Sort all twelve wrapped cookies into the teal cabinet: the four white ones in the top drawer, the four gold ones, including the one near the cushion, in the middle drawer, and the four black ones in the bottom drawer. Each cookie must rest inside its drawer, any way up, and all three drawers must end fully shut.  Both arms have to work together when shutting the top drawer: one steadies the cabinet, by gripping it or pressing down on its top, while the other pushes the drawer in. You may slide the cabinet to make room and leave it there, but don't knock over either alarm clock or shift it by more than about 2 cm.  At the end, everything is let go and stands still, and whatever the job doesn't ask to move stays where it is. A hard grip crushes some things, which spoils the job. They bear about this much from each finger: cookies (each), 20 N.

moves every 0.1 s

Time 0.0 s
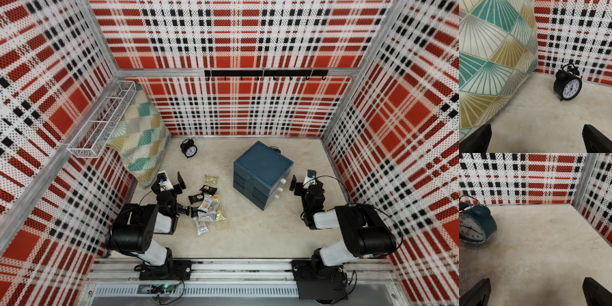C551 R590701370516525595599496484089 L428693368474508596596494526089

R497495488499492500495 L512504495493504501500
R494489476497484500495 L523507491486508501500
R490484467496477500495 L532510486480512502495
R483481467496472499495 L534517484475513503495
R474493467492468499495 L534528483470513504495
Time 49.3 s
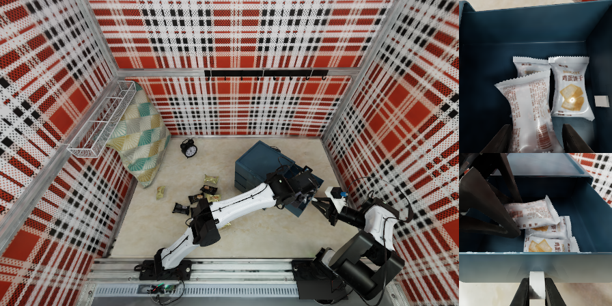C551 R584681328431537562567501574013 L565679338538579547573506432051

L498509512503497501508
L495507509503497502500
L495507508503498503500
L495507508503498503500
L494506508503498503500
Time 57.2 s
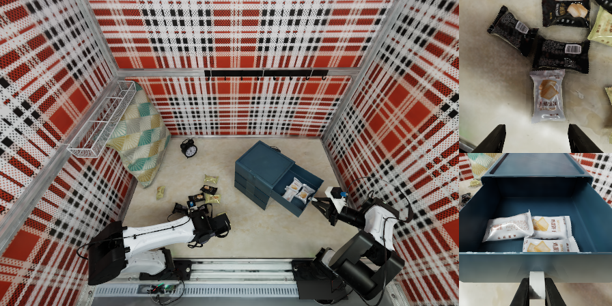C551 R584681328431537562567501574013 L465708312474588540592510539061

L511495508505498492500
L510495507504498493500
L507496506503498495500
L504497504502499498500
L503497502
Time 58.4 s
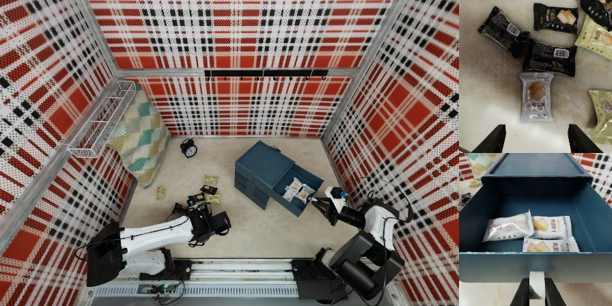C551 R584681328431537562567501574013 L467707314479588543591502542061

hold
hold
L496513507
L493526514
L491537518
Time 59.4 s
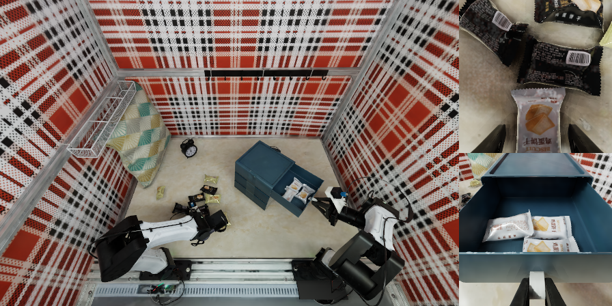C551 R584681328431537562567501574013 L465722320477588543591503542061

L502511502
L499508500500500499495
L497507498499500500495
L495507497499500501495
L495507497499500501495
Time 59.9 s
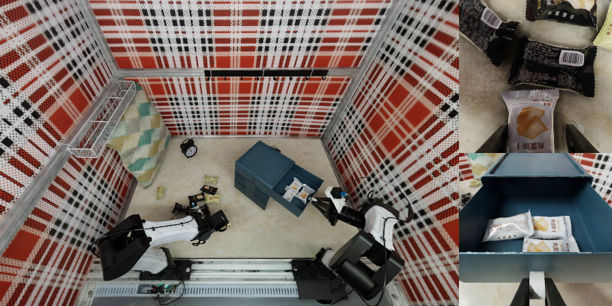C551 R584681328431537562567501574013 L466723320479587544591501542055

L495506497499500501495
L497503498499500500495
L499501499499500500495
L500500500500501500495
L501500499500501499495
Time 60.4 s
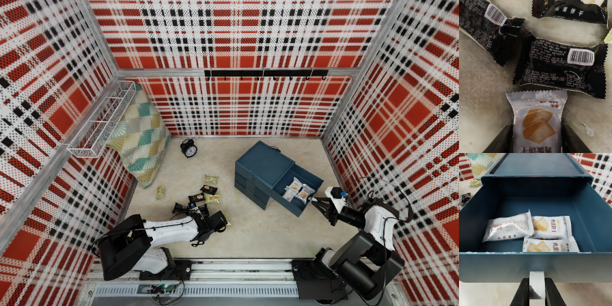C551 R584681328431537562567501574013 L465725320478587543591502542046

L501500499500500499495
L501500499500500499495
L501499500500500499495
L501499500500500499495
L501499500500500499495
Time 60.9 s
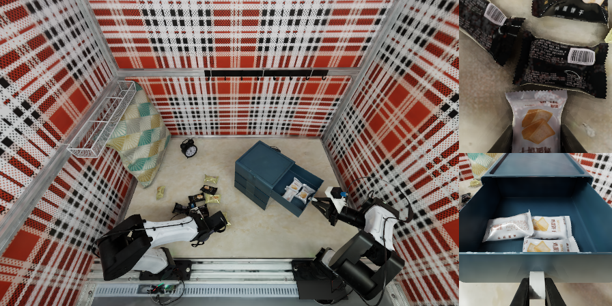C551 R584681328431537562567501574013 L465725320478587543591502541040

L501499500500500499495
L501481499500500500508
L501463499
L507444499
L513434498
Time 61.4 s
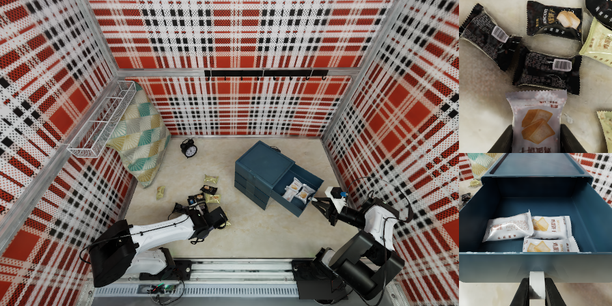C551 R584681328431537562567501574013 L468713321482587545591498541040

L507453494498500503500
L498474491496499505500
L490492490496498506500
L492496493497498505500
L498495497
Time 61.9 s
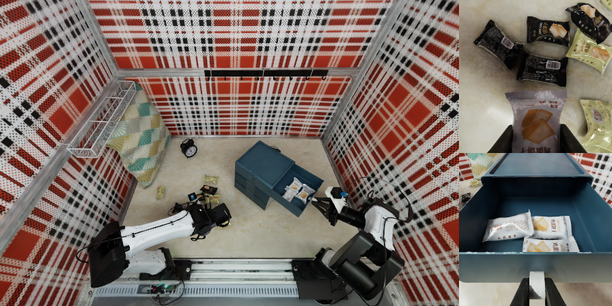C551 R584681328431537562567501574013 L468705319479588543591502541040

L501495499
L502495500
L503496500
L502497500
hold
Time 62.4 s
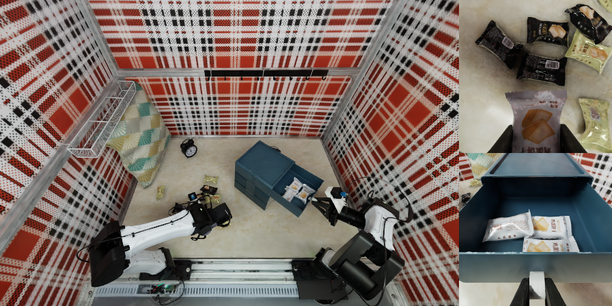C551 R584681328431537562567501574013 L469704319479588543591502542040

hold
hold
hold
hold
L518489503502507498500
L535478504503513496500
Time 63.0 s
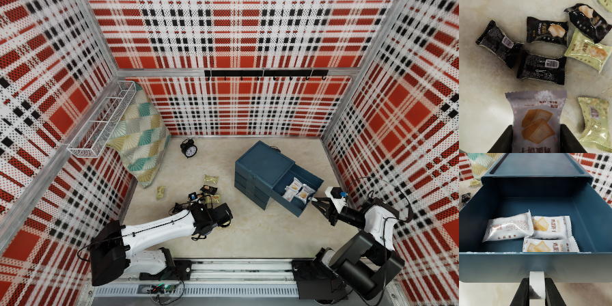C551 R584681328431537562567501574013 L471702319480588544592501540040

L551468506504518495500
L555465506504521495500
L554466506504522496500
L553467505504523497500
L555466505504523497500
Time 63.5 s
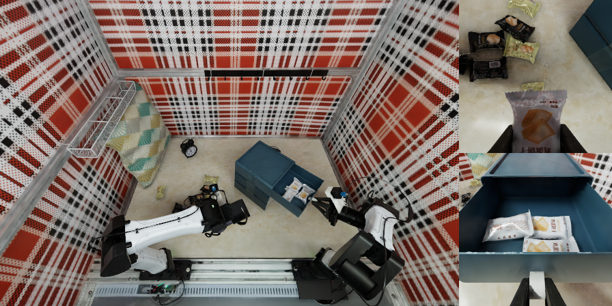C551 R584681328431537562567501574013 L493687321500586552598491515040

L557466505504524496500
L559466505505525495500
L560466505505525495500
L562465505505526494500
L565464506505526494500
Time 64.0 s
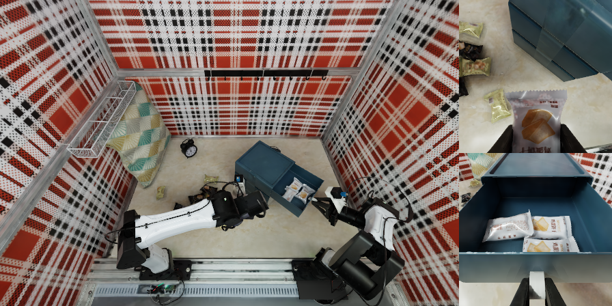C551 R584681328431537562567501574013 L512675322517583553599487490040

L561466505505525493500
L559468504505524493500
L555474504505522494500
L554478506504521494500
L553481507504520494500
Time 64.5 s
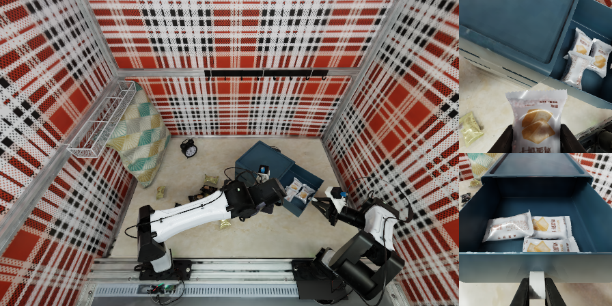C551 R584681328431537562567501574013 L534664324536579550591482463040

L553487509504520493500
L554489511505520492500
L554492514505520492500
L554492518505519491500
L555492520505519490500
